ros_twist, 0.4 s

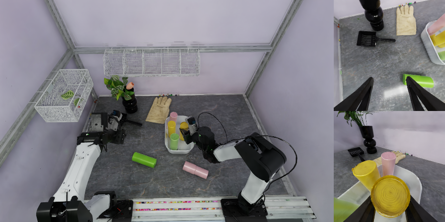R 381 -55 113, 81 51 -29, 54 -84 0, 44. L 305 288 184, 60 -13 -79, -24 -97 -3, 67. Camera -124 51 872, 64 -1 -77, -1 -100 0

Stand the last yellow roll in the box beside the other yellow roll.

right_twist: {linear: {x: 0.001, y: 0.002, z: 0.003}, angular: {x: 0.00, y: -0.01, z: 0.00}}
right_gripper: {position: 0.063}
left_twist: {linear: {x: 0.000, y: 0.000, z: 0.000}, angular: {x: 0.00, y: 0.00, z: 0.00}}
left_gripper: {position: 0.069}
